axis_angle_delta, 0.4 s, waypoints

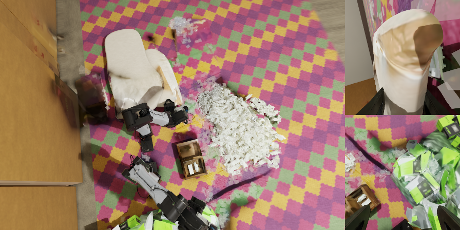R 184 -335 313, 38 -29 -88, -62 -78 -1, 92. L 181 310 51, 5 89 -46, -4 -46 -89, 50. Camera 107 -188 1292, 6 32 -95, 98 -20 0

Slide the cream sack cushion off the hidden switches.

right position: 0.0 0.0 0.0; rotation: 0.41 0.83 0.37 0.2
left position: 0.2 0.0 1.8; rotation: -0.27 -0.77 0.58 0.4; gripper: 0.7
